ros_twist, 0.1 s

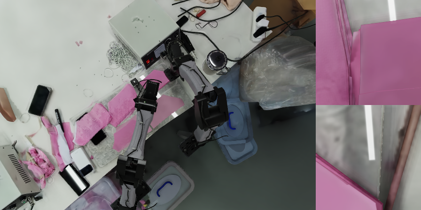R 355 -358 31, 16 0 -99, -8 -100 -1, 9. L 364 -155 32, 41 -4 -91, -12 -99 -1, 9. Camera 193 -113 937, 9 -8 -99, -65 -76 0

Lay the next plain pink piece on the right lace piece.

right_twist: {linear: {x: 0.008, y: -0.004, z: 0.087}, angular: {x: 0.01, y: 0.02, z: 0.00}}
right_gripper: {position: 0.000}
left_twist: {linear: {x: -0.003, y: 0.004, z: 0.078}, angular: {x: 0.00, y: 0.00, z: 0.00}}
left_gripper: {position: 0.000}
